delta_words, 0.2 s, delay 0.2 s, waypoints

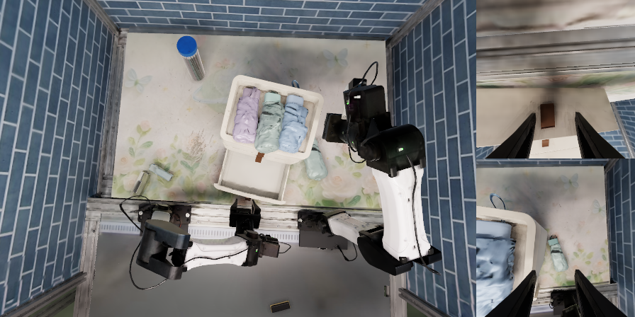R 267 616 164, 8 91 41, 99 -4 -10, 54. L 19 864 -66, 2 76 65, -100 -4 8, 56. Camera 926, -1 99 11, 100 1 0

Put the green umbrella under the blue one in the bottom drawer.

R right 20 down 41 near 34 ccw 3 open 14 L right 5 down 3 near 1 cw 2 tipleft 1 open 1
